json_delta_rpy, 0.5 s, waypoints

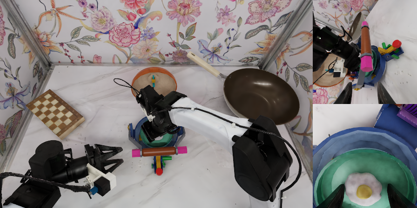R 333 -4 54, 18 11 -98, 53 -85 0, 67. L 206 116 142, 41 -87 -27, -57 -1 -82, 40. Camera 8 8 696, 58 -1 -81, 0 -100 1

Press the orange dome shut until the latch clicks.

{"right": {"position": {"x": -2.4, "y": 1.9, "z": 26.0}, "rotation": {"roll": 0.0, "pitch": -0.1, "yaw": 0.2}, "grip": 0.75}, "left": {"position": {"x": 11.1, "y": 12.2, "z": 2.1}, "rotation": {"roll": -2.9, "pitch": 5.0, "yaw": 1.3}}}
